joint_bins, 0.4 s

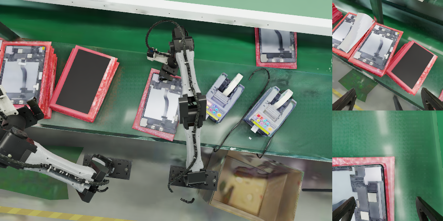R joints 14 147 137 -84 -24 -64, 449 -9 47, -15 38 -91, 96 -18 -23, 88. L joints 67 77 112 -86 26 28, 172 406 384, 62 35 -71, 50 -87 0, 93. Camera 74 -61 1219, 17 2 -99, 12 -99 0

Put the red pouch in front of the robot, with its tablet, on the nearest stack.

128 129 131 126 128 128 241 128 128 128 128 128 128 255
